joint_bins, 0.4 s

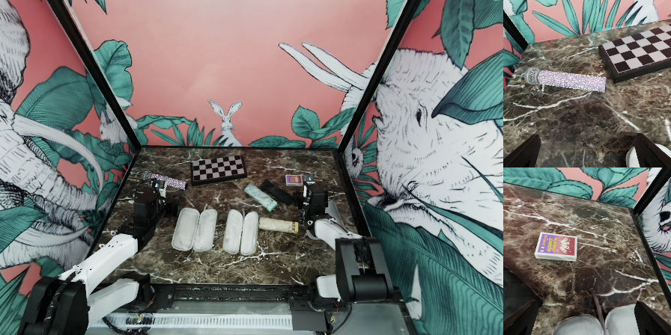R joints 5 80 31 18 13 -7, 385 -318 106, 84 -18 -52, -7 -97 22, 91. L joints -13 61 25 6 -11 4, 334 283 131, 86 6 -51, -3 -99 -15, 89. Camera -119 -60 889, 63 -1 -77, 1 -100 1

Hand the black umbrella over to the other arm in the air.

130 137 159 79 116 112 229 100 113 157 57 135 116 224
